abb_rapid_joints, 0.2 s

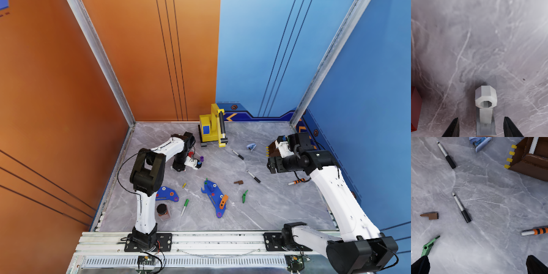R joints 6 67 70 -65 -1 -2, 266 -273 218, 47 6 -88, 14 -99 0, 91. L joints -21 119 87 -59 -10 78, 364 203 32, 4 19 -98, -99 15 -1, 44. Camera -128 55 874, 65 0 -76, 0 -100 0
T_ROB_R: MoveAbsJ [6.4,67.1,70.2,-65.1,-1.0,-2.0], vmax, fine, tool0;
T_ROB_R: g_MoveTo 91.4;
T_ROB_L: MoveAbsJ [-20.7,118.7,86.8,-59.5,-10.0,78.4], vmax, fine, tool0;
T_ROB_L: g_MoveTo 43.6;

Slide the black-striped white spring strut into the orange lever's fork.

T_ROB_R: g_MoveTo 92.1;
T_ROB_L: MoveAbsJ [-20.2,118.8,85.4,-58.5,-10.4,78.3], vmax, fine, tool0;
T_ROB_L: g_MoveTo 42.7;
